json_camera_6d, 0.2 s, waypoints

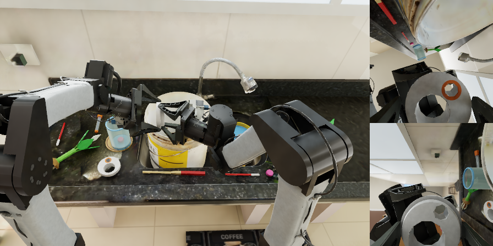R -66 -20 670, -89 -36 29, -5 70 71, 76. L -82 -24 668, 85 18 50, -5 -91 41, 92. Camera 702, 4 -70 -71
{"right": {"position": [-0.066, -0.020, 0.670], "rotation": [0.463, -0.617, 0.636, -0.049, 0.699, 0.714], "gripper": 0.076}, "left": {"position": [-0.082, -0.024, 0.668], "rotation": [-0.532, 0.371, 0.761, -0.050, -0.911, 0.410], "gripper": 0.092}}

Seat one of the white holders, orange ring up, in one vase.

{"right": {"position": [-0.066, -0.020, 0.670], "rotation": [0.463, -0.616, 0.637, -0.050, 0.700, 0.713], "gripper": 0.069}, "left": {"position": [-0.084, -0.024, 0.671], "rotation": [-0.547, 0.370, 0.751, -0.056, -0.911, 0.409], "gripper": 0.092}}
